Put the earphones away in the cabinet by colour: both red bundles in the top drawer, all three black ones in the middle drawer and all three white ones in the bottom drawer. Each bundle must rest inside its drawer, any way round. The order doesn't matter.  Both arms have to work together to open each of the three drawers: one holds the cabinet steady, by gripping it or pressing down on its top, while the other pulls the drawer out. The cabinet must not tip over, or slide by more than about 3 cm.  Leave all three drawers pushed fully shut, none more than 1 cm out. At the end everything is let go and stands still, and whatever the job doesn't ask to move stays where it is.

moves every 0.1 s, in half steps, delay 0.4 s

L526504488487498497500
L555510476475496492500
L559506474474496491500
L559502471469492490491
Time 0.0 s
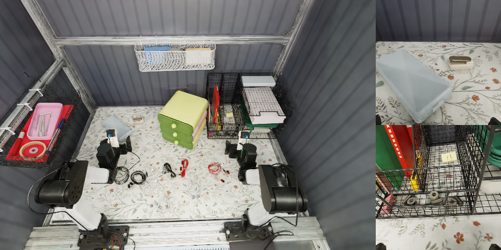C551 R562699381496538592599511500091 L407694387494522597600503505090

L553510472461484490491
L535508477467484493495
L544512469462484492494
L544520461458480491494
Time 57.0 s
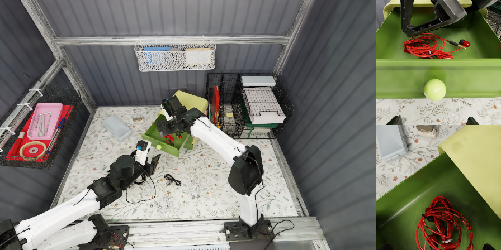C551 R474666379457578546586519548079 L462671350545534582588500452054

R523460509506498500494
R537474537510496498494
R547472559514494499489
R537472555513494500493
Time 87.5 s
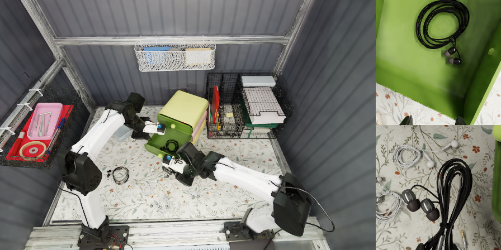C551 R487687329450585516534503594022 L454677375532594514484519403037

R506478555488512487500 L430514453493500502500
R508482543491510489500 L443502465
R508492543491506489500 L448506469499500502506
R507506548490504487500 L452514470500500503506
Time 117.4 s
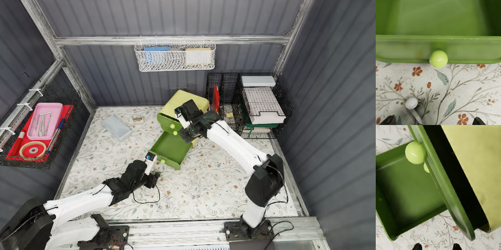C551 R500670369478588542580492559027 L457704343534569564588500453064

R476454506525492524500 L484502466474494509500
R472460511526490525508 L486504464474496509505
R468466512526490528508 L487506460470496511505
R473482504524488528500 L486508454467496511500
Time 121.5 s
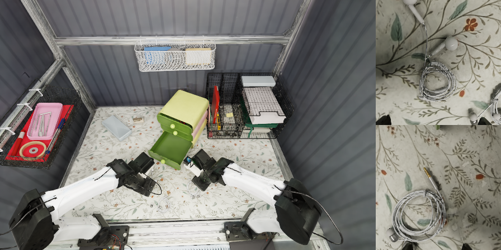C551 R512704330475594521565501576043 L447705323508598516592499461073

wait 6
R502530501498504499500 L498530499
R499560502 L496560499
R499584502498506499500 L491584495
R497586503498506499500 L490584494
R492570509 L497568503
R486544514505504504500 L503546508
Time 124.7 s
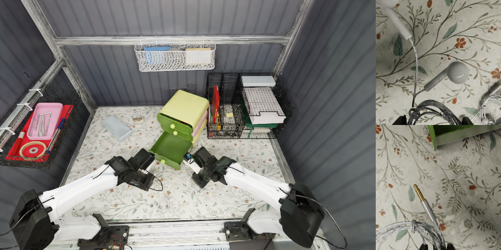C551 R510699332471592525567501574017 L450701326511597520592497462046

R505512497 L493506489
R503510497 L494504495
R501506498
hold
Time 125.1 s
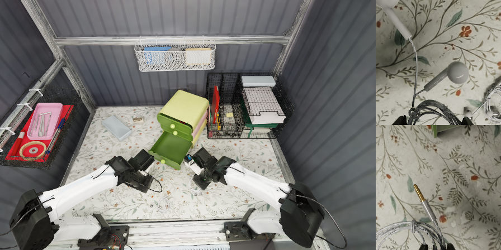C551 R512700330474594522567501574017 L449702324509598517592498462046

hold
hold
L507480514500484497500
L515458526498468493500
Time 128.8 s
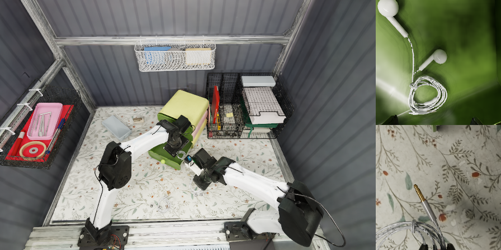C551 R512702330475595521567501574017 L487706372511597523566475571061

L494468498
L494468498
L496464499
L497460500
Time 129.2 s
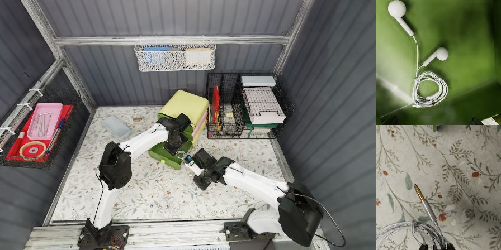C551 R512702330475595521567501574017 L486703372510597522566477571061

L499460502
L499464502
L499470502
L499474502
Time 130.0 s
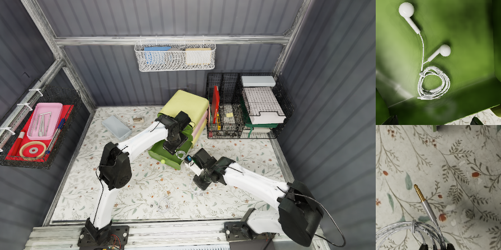C551 R512702330475595521567501574017 L485700371508598520566480572061

L500482503
L499486502
L499488502
L502490501
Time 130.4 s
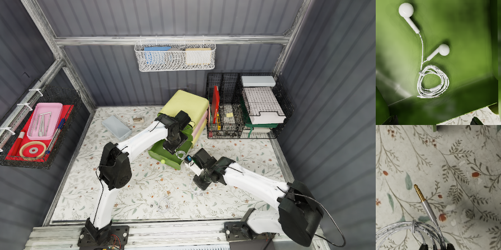C551 R512702330475595521567501574017 L485699371508597521566479572061

L502496501
hold
hold
hold
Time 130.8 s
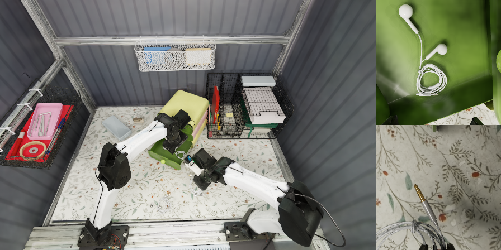C551 R512702330475595521567501574017 L485697371509597522566478572061

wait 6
L488492492510514501500
L476480485518526500500
L457472474527538502500
L450462478537542500500
L445470485541546501500
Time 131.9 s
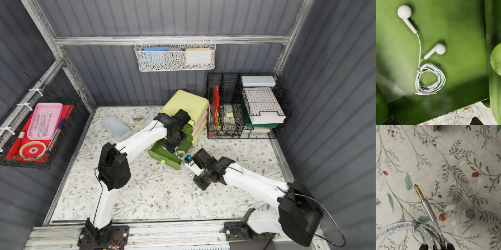C551 R512702330475595521567501574016 L485696371509597522566477571061

L444482489543546502500
L441498492543546505500
L439506495543546505500
R487482521504496498500 L443510499541544504500
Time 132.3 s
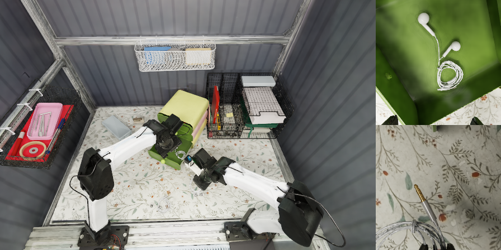C551 R512702330475595521567501574016 L477693363512595530577472558061

R475466542507492495500 L452510504538542501500
R464452558511488493500 L462508507535538499500
R457448571512486492500 L462514502533538499500
R460456571512486489500 L459516496531538498500
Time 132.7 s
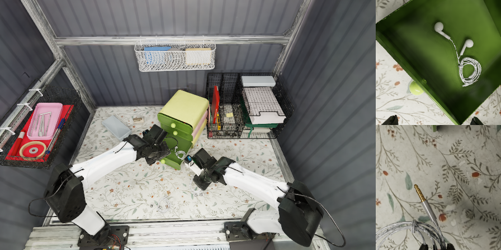C551 R512702330475595521567501574016 L465693357517589542587467535061

R464464570510486488500 L457518492531538498500
R463466568509486487500 L454516490532538496500
R463466568509484487500 L452516488534540497500
R463466571509484487500 L452514485534540497500
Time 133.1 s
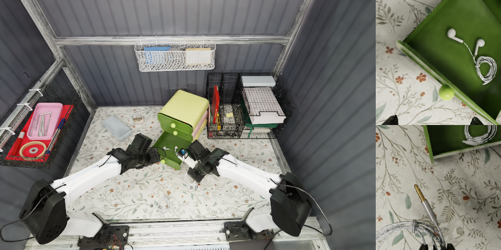C551 R505696338475594524563497578016 L455696354523583550592464517061

R463472571510484485500 L453510484536540501500
R463476571510484482500 L455506482537540503500
R463480568510484482500 L456504481537540503500
R462488570511482481500 L479498490528534501500
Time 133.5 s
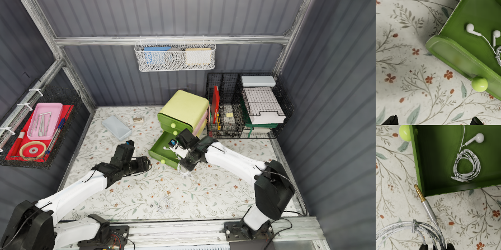C551 R497690348477594527556490582016 L443701350529577556593464501061

R462496570511480481500 L504494498521528500500
R462502570511478481500 L522492505514524499500
R466522568513478479500 L519494506511516496500
R470540566515476479500 L515498505508512497500
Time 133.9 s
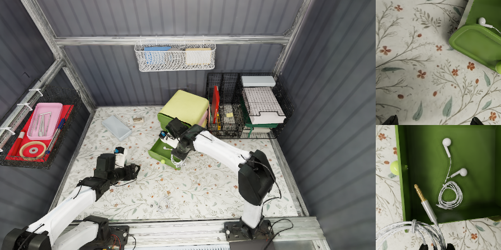C551 R488686360480593531549482585016 L431704346534570562593466487061

R475548560515478479500 L512500505507510498500
R481564550513484485500 L510500503504508498500
R484570544511490493500 L506502502
R489560535508494499500
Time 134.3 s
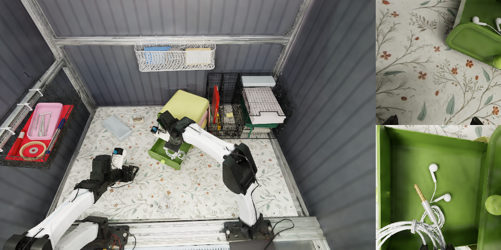C551 R481687371483592534538474589016 L431703346538567563592468478061

R492568530506498500500
R494574529
R494572526
R496568526
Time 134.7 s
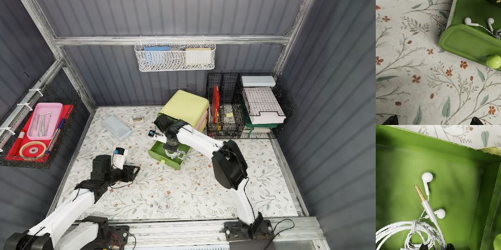C551 R478697376487592537529468590016 L433702346542565563591468474061

R499544523
R502524520
R506512518503502500516
R507510516503502500516
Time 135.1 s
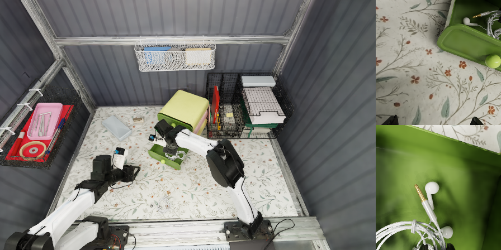C551 R477707377487592537528467590016 L433703346542565563591467473061

R507486511501502498511
R503462505
R504434495
R503410490
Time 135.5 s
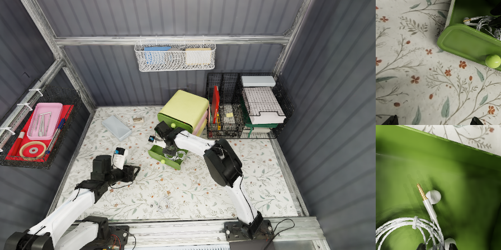C551 R476710379486591538528467590026 L433703346542565563591467473061

R507416485
R509420458492488501505
R506420434486474504505
R499428412484466510516
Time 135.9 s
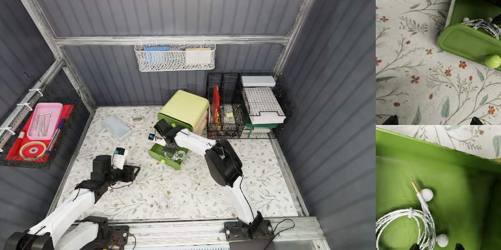C551 R476706380486591539528466590031 L433703346542565563591467473061

R493440397481462513514
R489460386481462513508
R486476383481462513515
R485484385481464513514
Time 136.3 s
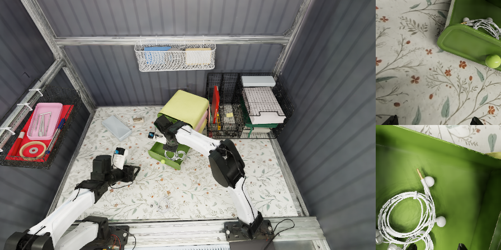C551 R478699376486593535524469592039 L433703346542565563591467473061

R484484392483466517508
R479484398483466520514
R479488398483466520514
R478490402485466521508
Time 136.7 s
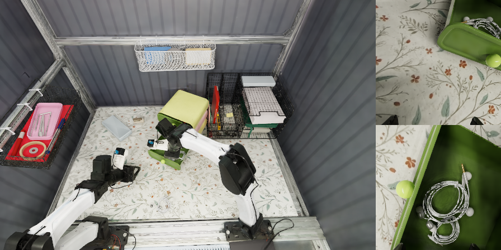C551 R478695361479595524509478597060 L433703346542566563591467473061

R479496401483464520513
R479500401483464520513
R480500404484466518507
R479500401484464518500
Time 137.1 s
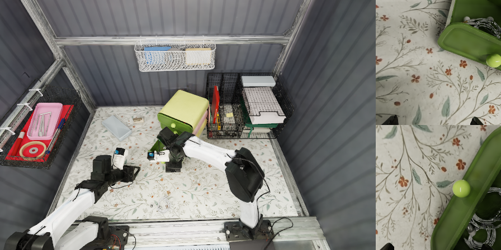C551 R478697346472595511495487599077 L433703346542566563591467473061

R479498401485466521500
R483496406486468520500
R484490426487474518500
R482486438490478518500
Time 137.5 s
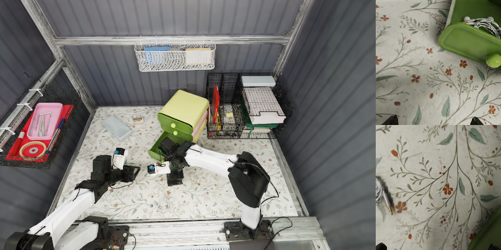C551 R477702333467595499480494598089 L433703346542566563591467473061

R484484445490480518500
R488484443491480516500
R487480447491482516500
R489478454493484515500
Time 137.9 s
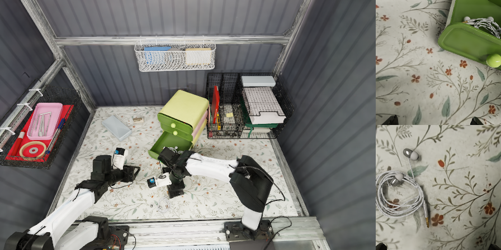C551 R476705321464593489468499595089 L433703346542566563591467473061

R490478460491486513500
R491480461492488512500
R493482462491488511500
R494482461491488511500
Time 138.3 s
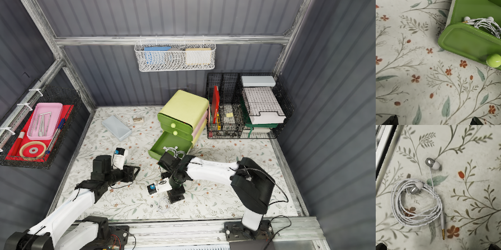C551 R476706315462591484461500592089 L433703346542566563591467473061

R493480465492490509500
R495480469494492510500
R494478474495492509500
R495478478495494509500
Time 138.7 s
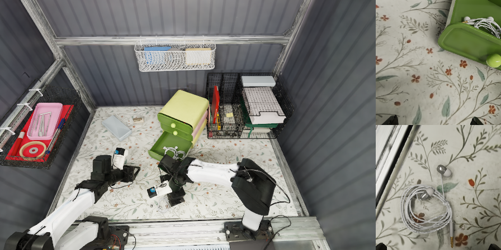C551 R475707312460590481458500591089 L433703346542566563591467473061

R496478480494494508500
R496478480495494506500
R496478480495494506500
R497482482495496506500
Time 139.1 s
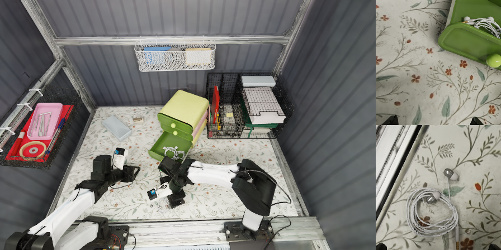C551 R475707310459589480456500590089 L433703346542566563591467473061

R500488487
R502496491
R504502495
R504504498
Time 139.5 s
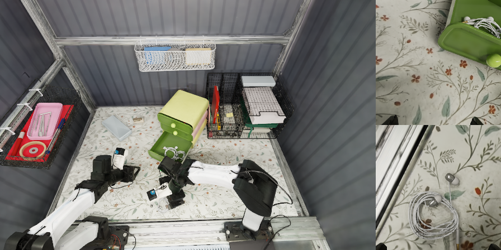C551 R474705309458588478455500589089 L433703346542566563591467473061

R503504500
R502504501
R502504501
hold
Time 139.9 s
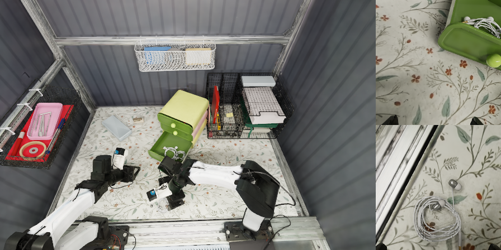C551 R474704308456587477454501589089 L433703346542566563591467473061

R497532497
R491560495501504498500
R487584494501506498500
R480582499503506500500
R475568508504506501500
R471544515506506505500
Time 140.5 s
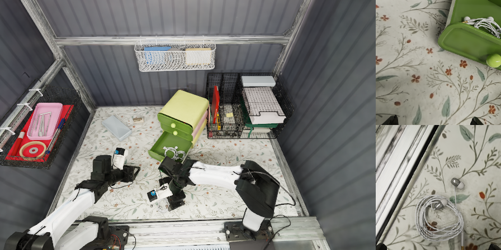C551 R475706307457587476453501589089 L433703346542566563591467473061

R474532515506506505500
R485534511504504501500
R489530509506504500500
R491526511506504500494
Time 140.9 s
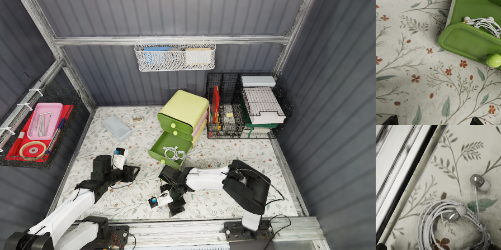C551 R474717304458587474454504589089 L433703346542566563591467473061

R498526509503504497494
R501528508504504495488
R502528510504504495488
R504530511505504494488
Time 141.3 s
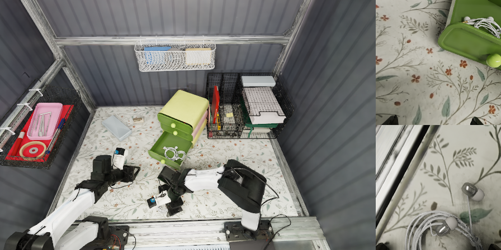C551 R472719305455586476454501589088 L433703346542566563591467473061

R505530510504504493488
R513488516505504491488
R522446521505504491488
R528406526506504492488
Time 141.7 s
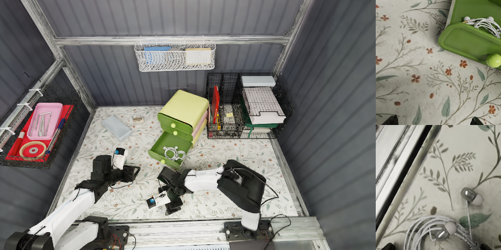C551 R471719305454585475454501589073 L433703346542566563591467473061

R525370529507504498488
R515398529507504501494
R516450519504502495494
R518496510501502490494
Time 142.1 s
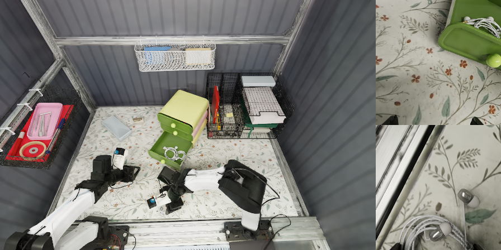C551 R473717304457586474454504589061 L433703346542566563591467473061

R513508509501502490504
R504504514504502495500
R499502517
R497500519
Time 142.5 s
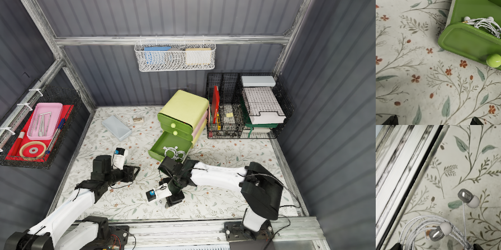C551 R474701306454586476455500589061 L433703346542566563591467473061

R495500515
R497500510
R497502503
hold
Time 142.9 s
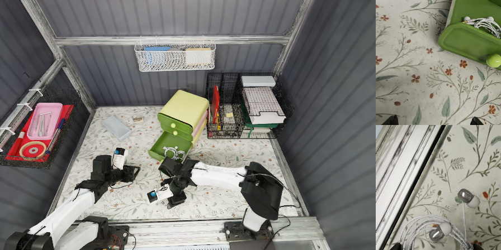C551 R476702306457587476455502589061 L433703346542566563591467473061

hold
hold
hold
R501482527504498498500
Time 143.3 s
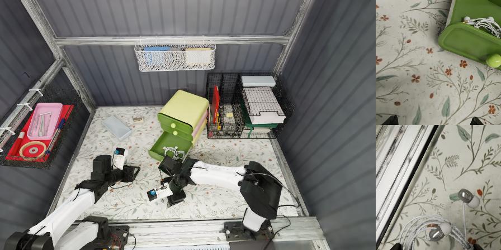C551 R475702308457588478455501589061 L433703346542566563591467473061

R503468552510496495500
R506456570515494492500
R513460574516490487500
R520472569516488482500
R522480566513486479500
R524484568514486478500
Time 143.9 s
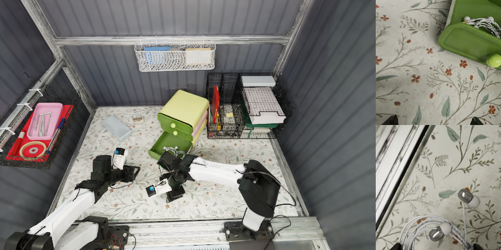C551 R474698313457588481455498589061 L433703346542566563591467473061

R523482569515484476500
R523482569515484476500
R523486572518484476500
R526490572518484473500
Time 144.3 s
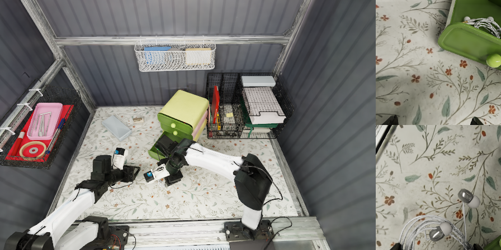C551 R473691328460591488452490587061 L433703346542566563591467473061

R526492572518484473500
R523500575518484473500
R525506576518482473500
R525512576518484473500
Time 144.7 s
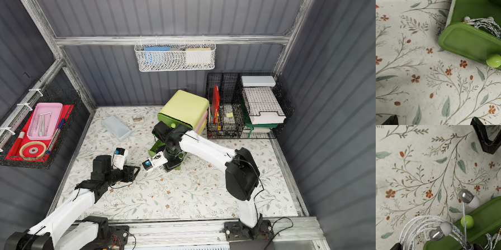C551 R472687342467594497446484583061 L433703346542566563591467473061

R521524573518482473500
R521536571518484473500
R518542568518484473500
R511562554511488478500
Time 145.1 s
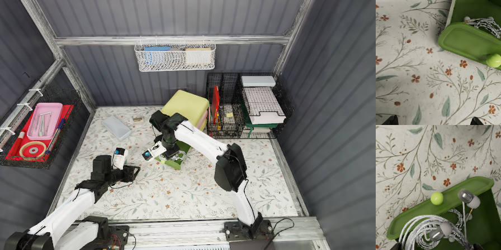C551 R472685357475597506439479577061 L433703346542566563591467473061

R505576541507490482500
R502576525503494487500
R495576522502496491500
R491578523
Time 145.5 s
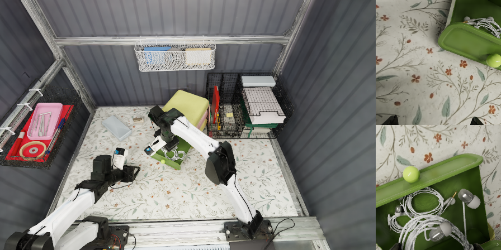C551 R472689369483597515432477570061 L433703346542566563591467473061

R492576522
R494574519
R501552511
R505532504
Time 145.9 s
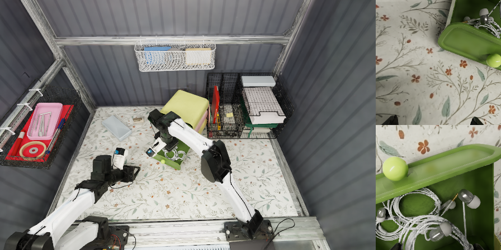C551 R471699374488598517429479567061 L433703346542566563591467473061

R508518499498500496516
R508516497498500496516
R512496489497500495511
R513472485
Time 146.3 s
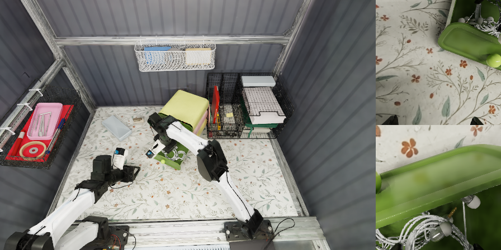C551 R469707377488598518428479567061 L433703346542566563591467473061

R517442477
R519414472
R516422475
R532418462 L517502504512504502500
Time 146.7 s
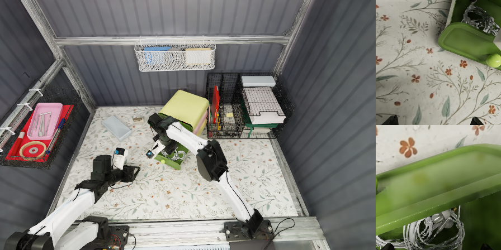C551 R469708377488598518428479566076 L433703346542566563591467473061

R549416452 L535504506520506504500
R562416443 L548506509529510506500
R563424451508500506500 L550498516533508507495
R563440457508500509500 L546486526539504510495
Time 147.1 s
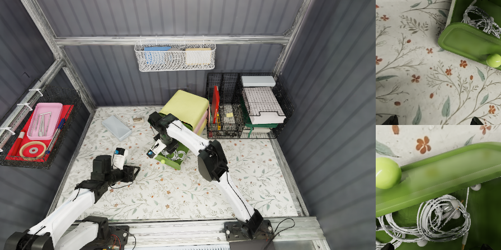C551 R472703375491598515428483567076 L433703346542565563591468473061

R569456459508500506500 L546476529542502509500
R569464462508500506500 L548478527543500508500
R568466463506500508500 L546482529544500506500
R569468462506498508500 L546484529544500506500
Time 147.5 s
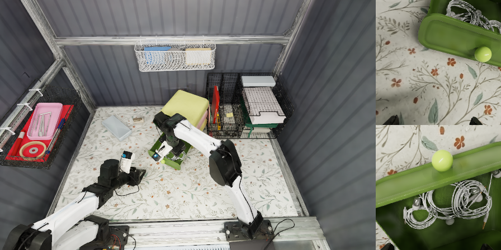C551 R482695365492599514427484567076 L441706345545561565589474464058

R572470462506498508500 L551490530547502503500
R572474459505498507500 L558492531551504502500
R565478461505498507500 L558492528551504499500
R542480470503496508500 L542472528546502495500
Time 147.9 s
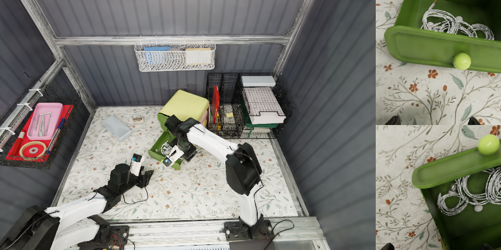C551 R495692358492599515428484568076 L450708346546554571588485455056

R533482473502496507500 L525444529540498490500
R528482474502496507500 L511434528533496489500
R531484473500498506500 L504452517522498493500
R528484474500498506500 L503470508515498497500
